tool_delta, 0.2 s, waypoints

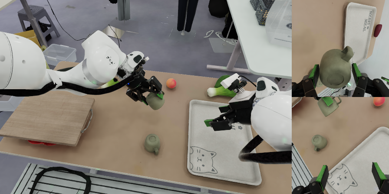R 235 547 387, -48 76 43, 73 7 68, 81. L 36 598 504, 63 77 -13, 76 -64 -12, 64. Camera 744, 0 75 66, 100 0 0

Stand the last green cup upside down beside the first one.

R490504494494493500501 L516493511521501500459
